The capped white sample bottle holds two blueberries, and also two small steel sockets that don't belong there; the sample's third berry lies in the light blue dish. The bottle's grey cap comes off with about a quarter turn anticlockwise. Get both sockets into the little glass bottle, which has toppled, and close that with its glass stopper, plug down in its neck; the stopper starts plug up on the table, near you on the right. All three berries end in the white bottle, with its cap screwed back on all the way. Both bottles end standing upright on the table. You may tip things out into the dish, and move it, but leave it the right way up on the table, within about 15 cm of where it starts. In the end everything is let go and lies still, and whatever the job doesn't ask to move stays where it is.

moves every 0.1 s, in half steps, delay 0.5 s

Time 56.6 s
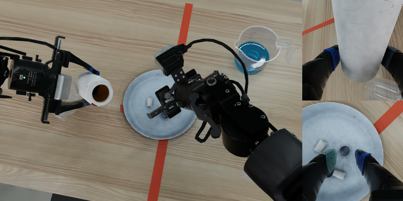C567 R508661320469584544583501556026e548594255 L472644316585553507478547415050e427583271

R498500500500500500490
hold
hold
hold
R494464499502498502505
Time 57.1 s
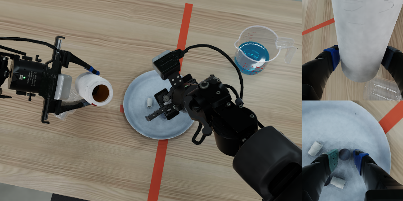C567 R508664320470585544583500556014e546595256 L472644316585553507478547415050e427583271

R493428497
R473408480507496503500
R457408460507496503500
R434416439505496505500
R425420435505496507500
R423424431505494505500
R423424431505494505500
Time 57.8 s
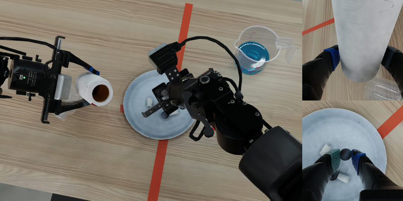C567 R506652320470584545582499557014e549595254 L472644316585553507478547415050e427583271

R421418449505494507500e462512504
R420412466503494508500e450506520
R449442486503496506500
R477474497503496504500
R500498500
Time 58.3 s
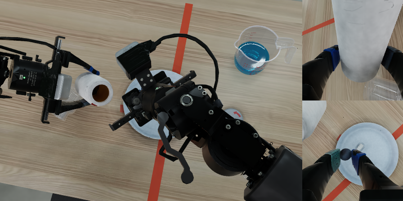C567 R488630304466581549581498559014e550596251 L472644316585553507478547415050e427583271

hold
hold
R499510508
R496518515
R495520519
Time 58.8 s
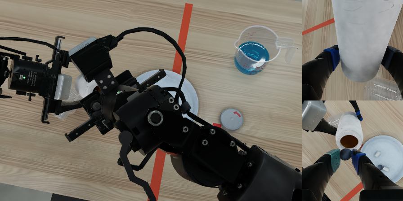C567 R479620301461578549579501561014e544597252 L472644316585553507478547415050e427583271

R493518519
R496510513
R499504506
R499498504502500502514
R498498502500500502512
R498498502500500502508
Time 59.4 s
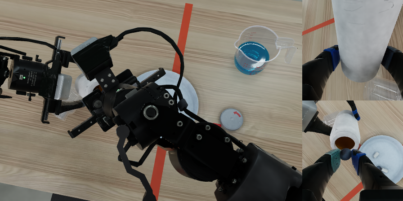C567 R479625304463579549579499561014e544597253 L472644316585553507478547415050e427583271

hold
hold
hold
R514486488495490493500
R529474475490478485500
